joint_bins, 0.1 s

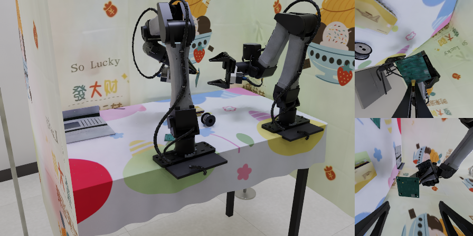R joints 1 81 17 60 -74 -100, 259 -65 173, 27 96 -2, -10 5 99, 93. L joints -14 102 81 -73 59 -50, 269 13 185, -24 -83 -50, 70 -51 50, 7. Camera -823 785 523, 78 -50 -37, -54 -84 0

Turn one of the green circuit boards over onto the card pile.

130 129 129 129 130 128 255 129 128 124 132 134 123 0
